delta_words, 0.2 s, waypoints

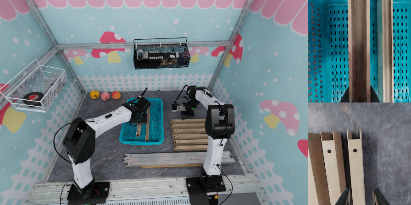R 206 722 496, -29 96 -4, 2 4 100, 31. L -90 701 449, 1 91 41, 100 0 -3, 20. Camera 795, 0 76 66, 100 -1 0

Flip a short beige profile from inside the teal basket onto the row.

R left 14 up 29 near 3 tipnear 4 cw 7 tipleft 5 open 1 L left 8 up 52 near 7 ccw 1 tipleft 1 close 20
